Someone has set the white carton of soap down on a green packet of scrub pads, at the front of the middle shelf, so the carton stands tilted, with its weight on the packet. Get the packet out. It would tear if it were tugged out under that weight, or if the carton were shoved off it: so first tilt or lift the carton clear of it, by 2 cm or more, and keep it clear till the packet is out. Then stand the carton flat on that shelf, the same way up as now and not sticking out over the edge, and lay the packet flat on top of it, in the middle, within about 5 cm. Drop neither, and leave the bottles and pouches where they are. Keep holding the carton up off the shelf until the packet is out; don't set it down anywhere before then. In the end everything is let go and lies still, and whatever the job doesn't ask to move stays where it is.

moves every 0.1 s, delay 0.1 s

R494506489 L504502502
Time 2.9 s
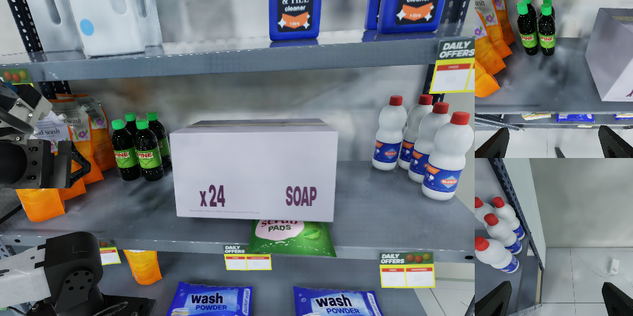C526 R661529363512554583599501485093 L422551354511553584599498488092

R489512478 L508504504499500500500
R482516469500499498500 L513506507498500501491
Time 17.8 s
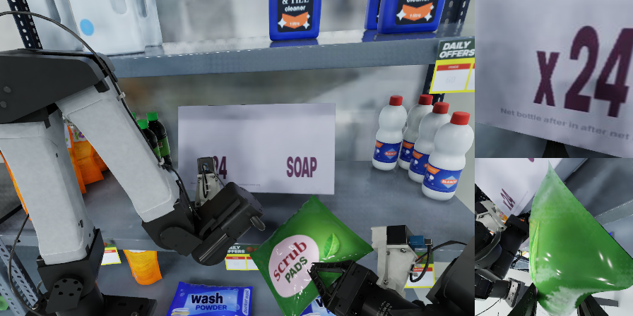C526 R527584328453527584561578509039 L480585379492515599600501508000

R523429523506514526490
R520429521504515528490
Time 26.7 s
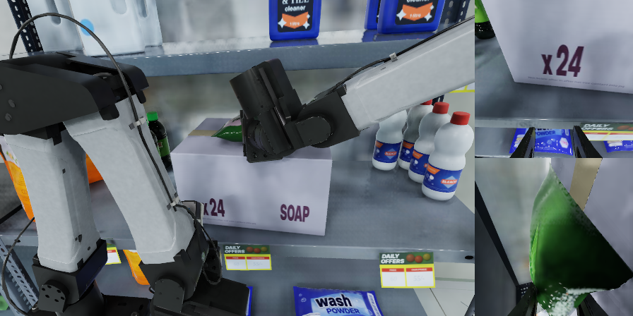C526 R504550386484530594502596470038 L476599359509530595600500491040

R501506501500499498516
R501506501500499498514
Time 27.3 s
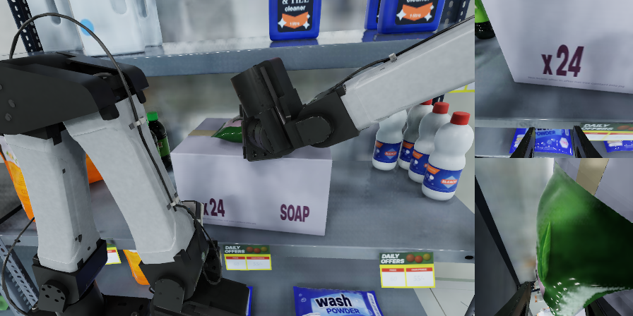C526 R504550387484528594503596472053 L476599359509530595600500491040

R504508480
R507503467
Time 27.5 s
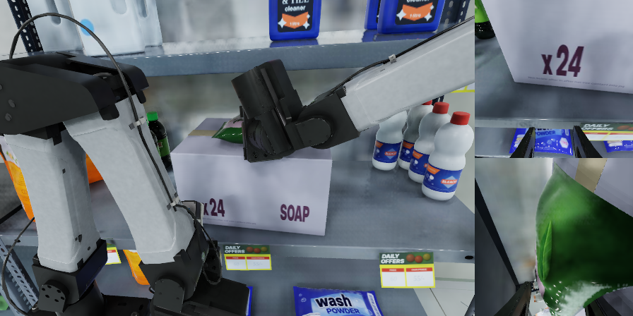C526 R505552386484530594505595471053 L476599359509530595600500491040

R510495456
R509495464
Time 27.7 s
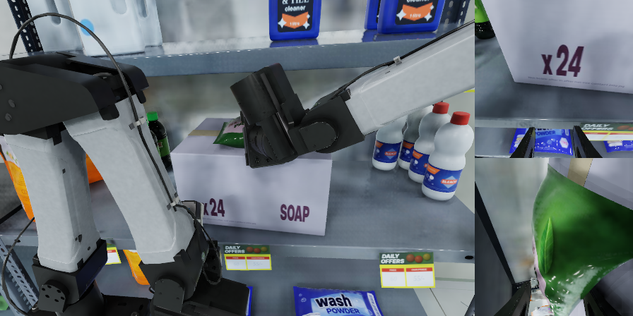C526 R505552380483531594508595470053 L476599359509530595600500491040

R512491466502500504514
R515490464503498503514
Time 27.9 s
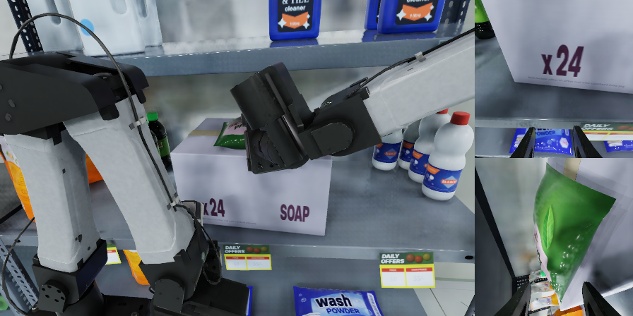C526 R505550375482530594506595471060 L476599359509530595600500491040

R515490463503496502507
R514488466504496503512
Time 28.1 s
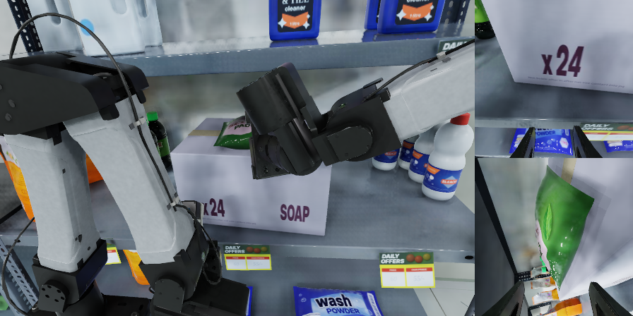C526 R507548369478528594506596473067 L476599359509530595600500491040

R514491469504496501512
R512494471503496500505
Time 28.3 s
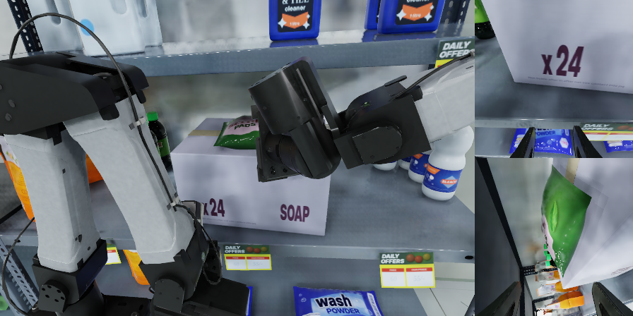C526 R508546364475525593505597475078 L476599359509530595600500491040

R511494475503497500500
R510497482
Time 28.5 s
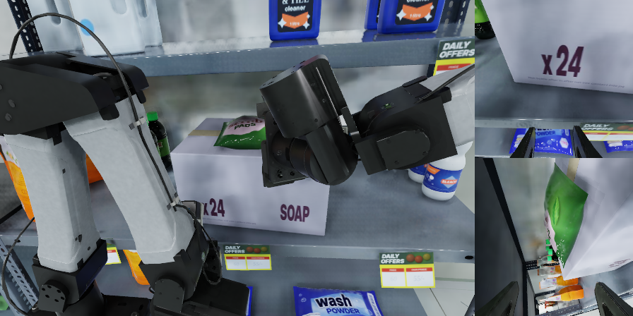C526 R509545361473524593504597476078 L476599359509530595600500491040

R510499485502499498507
R509500487501499498507
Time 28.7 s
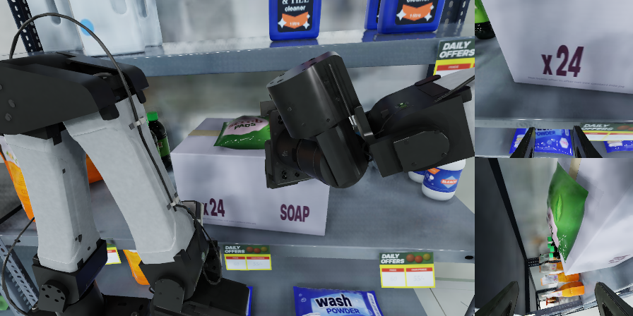C526 R509544358471523593504597477079 L476599359509530595600500491040

R509500486501498499500
R508500487
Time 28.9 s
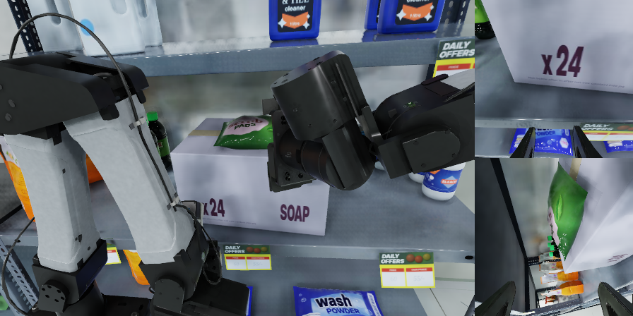C526 R510543356470522593505597478084 L476599359509530595600500491040

R508500488501499499500
R507501488501499499500
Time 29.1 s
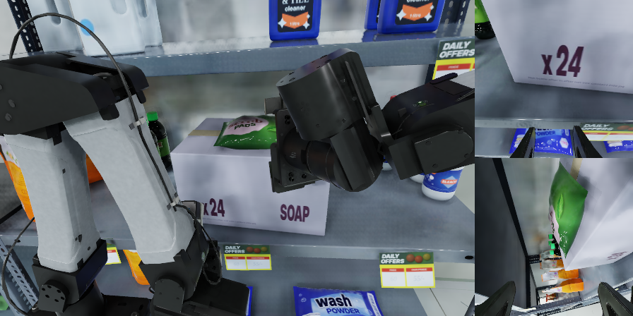C526 R510542355469522593505598479084 L476599359509530595600500491040

R507501488501499499500
R507502491
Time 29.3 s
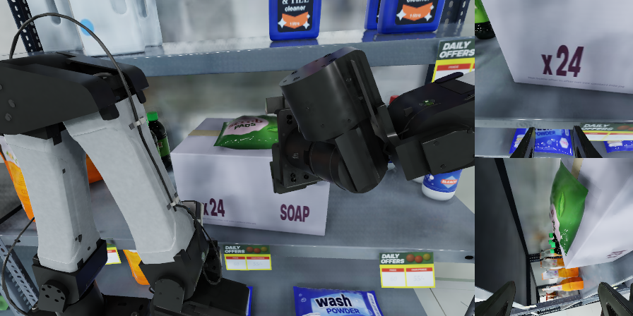C526 R510542353468521592505598479084 L476599359509530595600500491040

R507503494
R506504496
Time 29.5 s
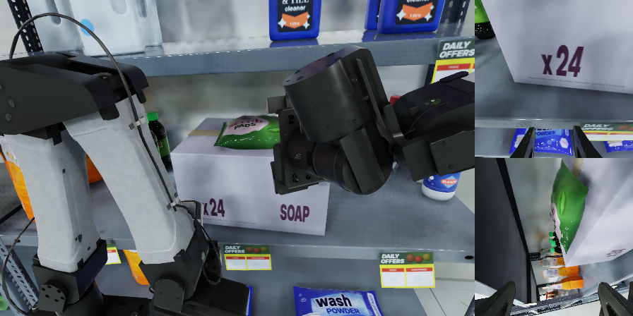C526 R511541353468521592505598479084 L476599359509530595600500491040

R506504496
R505504496
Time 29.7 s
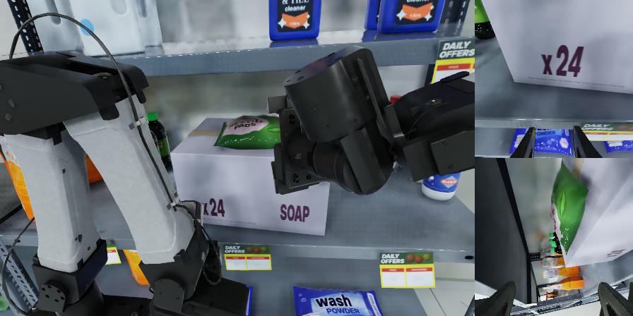C526 R511541353468521592505598480084 L476599359509530595600500491040

R505504496
R504503497
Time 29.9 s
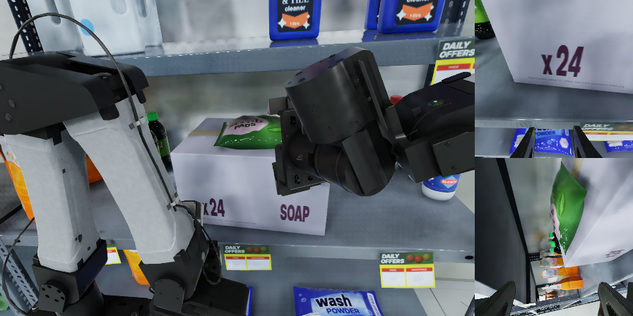C526 R511542352468521592506598480084 L476599359509530595600500491040

R503502498
R502501499
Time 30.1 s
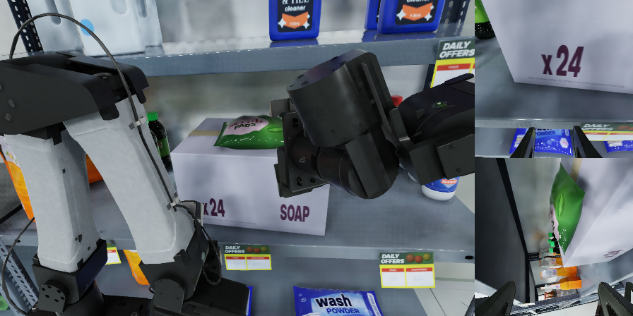C526 R512542352468521592507598480084 L476599359509530595600500491040

hold
hold
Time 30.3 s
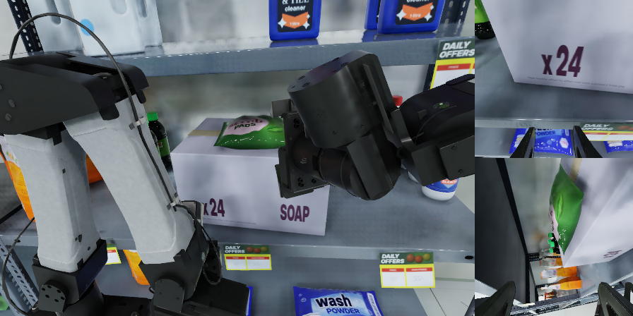C526 R512542352469521593506598480084 L476599359509530595600500491040

hold
hold
